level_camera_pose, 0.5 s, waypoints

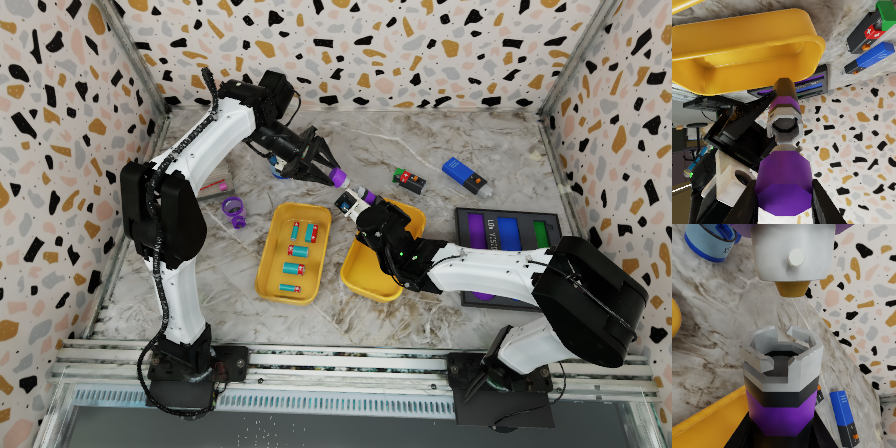R 70 701 448, -12 42 90, 64 -66 39, 35. L -23 624 477, 77 60 -20, 36 -16 92, 35. Camera 842, -2 87 50, 100 2 0
R517675362488542590564434539035 L494656369577560480536484592035

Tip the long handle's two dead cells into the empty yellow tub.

R518676362488543589563434541021 L494656370577561481537482591021
